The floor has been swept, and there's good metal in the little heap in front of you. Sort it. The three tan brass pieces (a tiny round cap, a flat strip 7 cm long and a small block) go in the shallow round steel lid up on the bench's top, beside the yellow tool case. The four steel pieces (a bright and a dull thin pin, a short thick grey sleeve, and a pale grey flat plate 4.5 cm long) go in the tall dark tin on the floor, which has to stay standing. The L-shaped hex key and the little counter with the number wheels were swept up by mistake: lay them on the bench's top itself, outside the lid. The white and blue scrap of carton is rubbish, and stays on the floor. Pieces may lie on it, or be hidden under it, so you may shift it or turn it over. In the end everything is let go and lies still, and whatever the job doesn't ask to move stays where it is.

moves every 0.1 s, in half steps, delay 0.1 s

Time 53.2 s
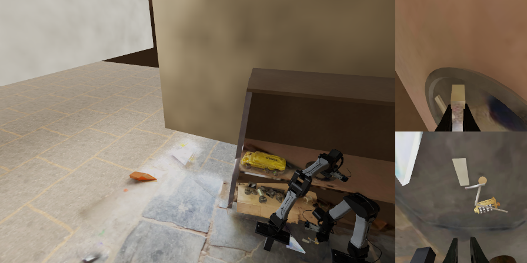C532 R705839442501600498558501581016 L728744504552578535435563457013

R437570545502462499500 L478490499
R468568524503478501500 L478490499
R487542511501490502500 L478490499
R490518508 L478490499
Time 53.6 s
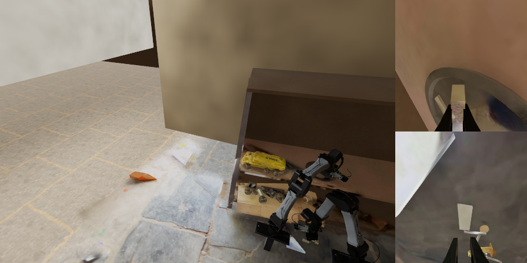C532 R696850448501600498541501591016 L728744504552578534435563457013

R486502515 L481490500
R485500518 L487490500
R487500517 L493492498
R486500515 L495490498
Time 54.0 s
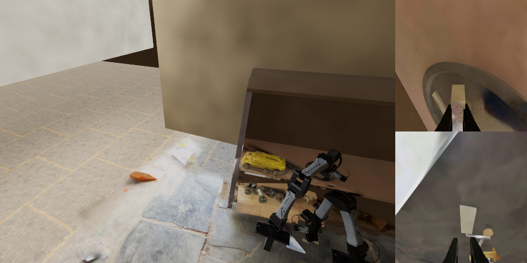C532 R697851447501600497540502592016 L726744504552578534435562457013

R486500515 L495490498
R486500515 L495490498
R486500515 L495490498
R486500515 L495490498
R489500510 L496490499
R493502504 L496490499
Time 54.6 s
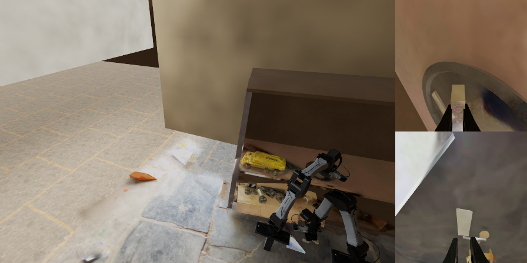C532 R696851449501600499540501592016 L726744504552578534435562457013

L496490499
L497492499
L497492499
L497492499
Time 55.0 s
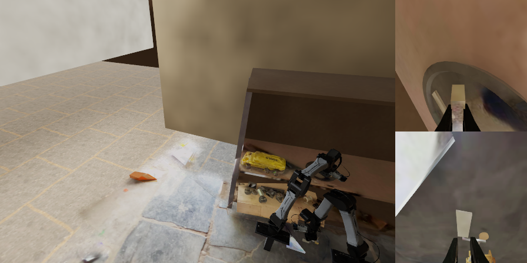C532 R695851449501600499539501592016 L726744504552578534435563457013

L497494499
L497494499
L497494499
L497494499
L497494499
L497496499
L497494499
L497494499
L497494499
R498506501500500500517 L497494499500500500514
R498512501500500500517 L497494499500500500514
R497512499499500498509 L500494500502500499511
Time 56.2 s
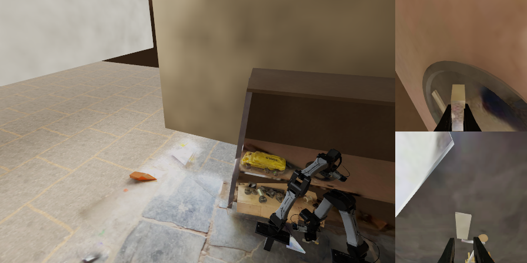C532 R695852450500600499539501592028 L725744504552578534435562457020

R499512498 L501492502
R500514500 L501492502
R500512500 L500492500
R501512497 L500492500
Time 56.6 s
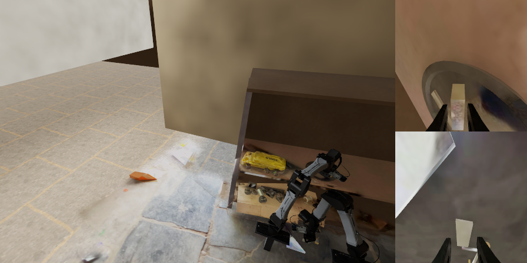C532 R694854450501600499538501592032 L725744504552578534434562457025

R502512499 L501492502
R502512499 L501492502
R504510499 L501492502
R504506499 L500492500
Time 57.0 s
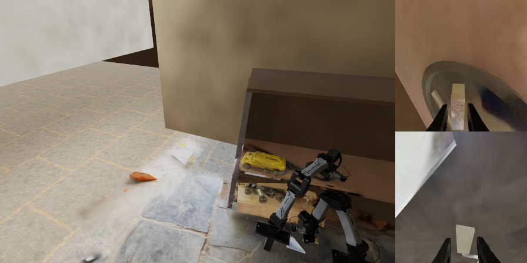C532 R694856450501600499538501593032 L725744504552578534434562457025

L501492502
L501494502
L500492500
L500492500
L501494502
L501494502
L500492500
L500494500
L501492502
L501494502
L501494502
L501494502
L501494502
L501494502
L501494502
L501494502
L500494500
L501494502
L500494500
L501494502
L501494502
L501494502
L501494502
L501494502
R502502499500504500467 L501494502
R502502499500504500467 L501494502
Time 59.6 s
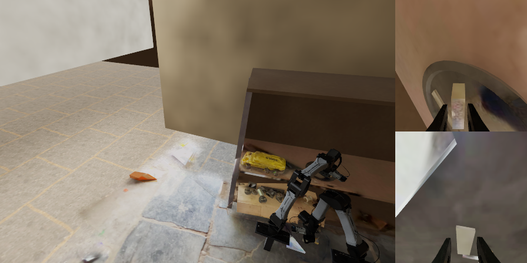C532 R694857450501600499538500593025 L725744504552578534434562457025

R504502494498502501483 L501494502
R504502494498502501483 L501494502
R504502492497502499483 L501496502
R504502492
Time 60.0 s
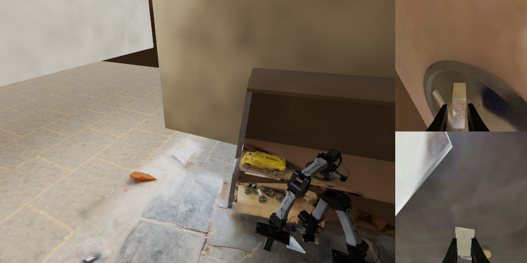C532 R694857450501600500538500593017 L725743504552578534435563457025

R504502494
R504502494
R504502494
R504502494
R504502494
R504502494
R504502494
R504482494 L500498500500500500493
R504464494 L500498500499500498493
R505428496
R504394507503504503490
